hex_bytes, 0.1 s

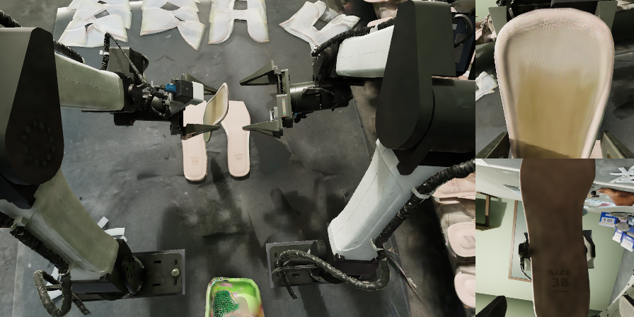R 34 480 270, -97 25 -2, 6 16 -99, 93. L -37 505 271, 96 26 10, 5 19 -98, 75. Camera 749, 3 95 30, 100 -3 0

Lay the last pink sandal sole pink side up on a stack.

8008008008008008000008008008008008008005B8
